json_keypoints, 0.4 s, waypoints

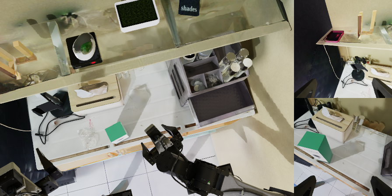R 216 -23 227, 71 33 -62, 45 -89 3, 89. L 212 308 481, 89 34 -29, 31 -94 -15, 92. Camera 161 15 1096, 21 -5 -98, -24 -97 0
{"right": {"points": [130.3, -62.9, 301.4, 191.1, 25.8, 225.3, 240.0, -71.5, 228.9]}, "left": {"points": [104.9, 267.1, 515.4, 229.8, 255.8, 472.9, 194.8, 360.9, 489.4]}}

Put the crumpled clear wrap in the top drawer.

{"right": {"points": [125.2, 5.8, 306.8, 194.3, 95.5, 238.9, 238.2, -5.3, 239.4]}, "left": {"points": [100.4, 266.1, 524.9, 227.8, 257.2, 489.7, 190.6, 361.4, 507.2]}}
